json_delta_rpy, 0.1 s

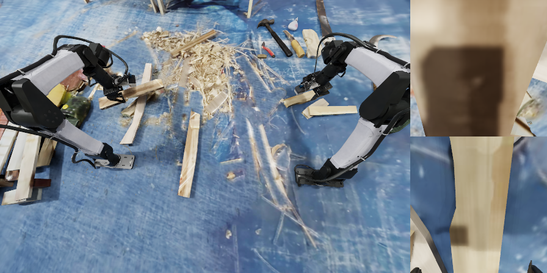R 420 -471 69, 1 0 -100, 91 41 1, 77. L 314 476 116, 0 -6 -100, -92 -40 2, 63. Camera -80 -6 716, 32 7 -94, 9 -100 -4

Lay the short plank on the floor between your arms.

{"right": {"position": {"x": -3.9, "y": -1.2, "z": -7.5}, "rotation": {"roll": -0.1, "pitch": 0.9, "yaw": -0.1}, "grip": 0.85}, "left": {"position": {"x": -5.3, "y": -8.5, "z": 1.4}, "rotation": {"roll": 0.1, "pitch": -0.2, "yaw": 0.1}, "grip": 0.26}}
